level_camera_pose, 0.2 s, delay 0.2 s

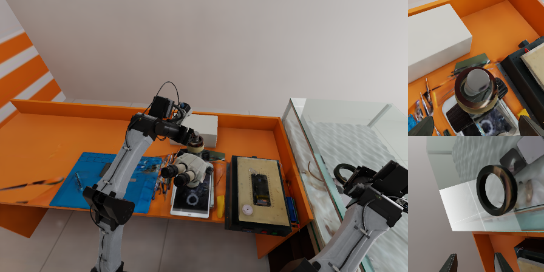R 532 528 319, 52 54 66, -34 84 -42, 36. L -57 563 532, 50 71 49, 79 -14 -60, 84. Camera 875, 2 73 68, 100 -3 0
R633632330552554566466584458036 L486641383550571549579486440084

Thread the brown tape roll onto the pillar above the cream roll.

hold
